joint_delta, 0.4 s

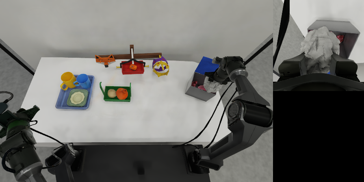R joints -21 109 -86 -15 59 11, 399 -453 213, 16 -27 -95, 38 91 -19, 38. L joints 41 31 -30 7 32 -8, 154 472 331, 56 64 -53, -75 66 1, 21. Camera -4 5 859, 46 -1 -89, 2 -100 2

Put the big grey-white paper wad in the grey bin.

R508558530469399563497 L500500500500500500499
